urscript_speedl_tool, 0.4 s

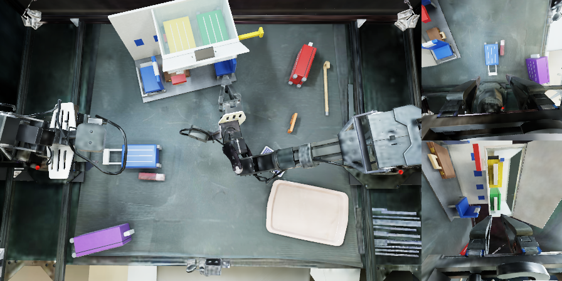R 29 700 270, -22 0 97, 1 -100 1, 20. L -277 662 99, 30 95 0, 0 0 -100, 62. Camera 867, -1 99 17, 100 1 0

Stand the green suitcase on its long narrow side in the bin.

speedl(in_tool([-0.002, 0.001, 0.000, 0.00, 0.00, 0.00]), a=5) # right
rq_move(180) # right
speedl(in_tool([0.000, 0.000, 0.000, 0.00, 0.00, 0.00]), a=5) # left
rq_move(2) # left
